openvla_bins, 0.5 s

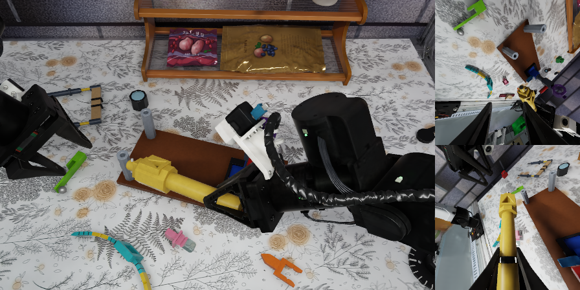R 1 72 479, -84 18 51, 44 -32 84, 26. L -206 13 483, 45 43 78, 71 -71 -2, 52. Camera 590, 1 -59 -81

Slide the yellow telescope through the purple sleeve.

142 139 132 154 118 112 0 133 129 127 137 148 152 142
